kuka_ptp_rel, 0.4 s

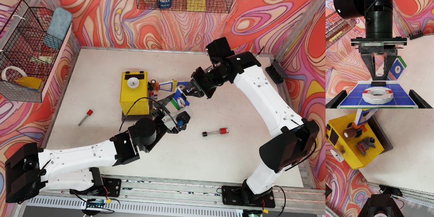R joints 26 103 105 -68 -33 64, 329 -39 239, 6 64 -77, -50 -65 -58, 21. L joints -64 69 39 29 -29 35, 247 -9 277, 82 -57 -4, -48 -65 -59, 78. Camera -87 24 853, 48 3 -88, 6 -100 0

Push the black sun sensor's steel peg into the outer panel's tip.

R: PTP_REL {A1 0.04, A2 -0.07, A3 0.04, A4 -0.08, A5 -0.03, A6 0.04}
R: GRIP(0.0)
L: GRIP(36.1)
